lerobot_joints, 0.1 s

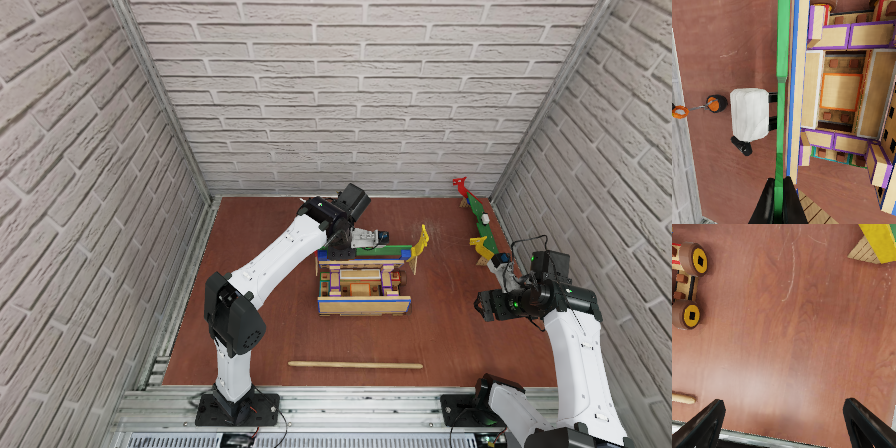R joints -18 55 56 -67 -12 -25, 211 -337 186, 41 8 -91, 17 -99 0, 87. L joints -40 109 111 -69 -5 53, 349 35 227, 35 -18 -92, -93 -1 -36, 4. Camera -118 65 903, 63 0 -78, 0 -100 0
{"right_j1.pos": -17.9, "right_j2.pos": 55.4, "right_j3.pos": 55.8, "right_j4.pos": -67.2, "right_j5.pos": -11.7, "right_j6.pos": -25.2, "right_grip.pos": 94, "left_j1.pos": -40.2, "left_j2.pos": 108.6, "left_j3.pos": 111.0, "left_j4.pos": -69.1, "left_j5.pos": -5.4, "left_j6.pos": 52.6, "left_grip.pos": 4}

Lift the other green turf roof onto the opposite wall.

{"right_j1.pos": -17.9, "right_j2.pos": 55.4, "right_j3.pos": 55.8, "right_j4.pos": -67.2, "right_j5.pos": -11.7, "right_j6.pos": -25.2, "right_grip.pos": 95, "left_j1.pos": -40.0, "left_j2.pos": 108.7, "left_j3.pos": 110.6, "left_j4.pos": -68.9, "left_j5.pos": -5.4, "left_j6.pos": 52.6, "left_grip.pos": 0}
